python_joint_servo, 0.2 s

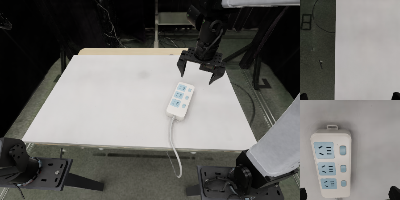R joints 17 102 82 -71 0 38, 306 -204 116, -2 0 -100, -36 -93 1, 94. L joints 14 76 98 -85 7 11, 267 342 312, 46 -1 -89, 1 -100 2, 95. Camera -48 -67 461, 59 5 -81, 5 -100 -2
right.servo_j([0.296, 1.778, 1.433, -1.246, -0.002, 0.667])
right.gripper.move(0.094)
left.servo_j([0.238, 1.323, 1.702, -1.483, 0.125, 0.197])
left.gripper.move(0.095)

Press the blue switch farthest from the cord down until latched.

right.servo_j([0.297, 1.767, 1.452, -1.269, 0.004, 0.668])
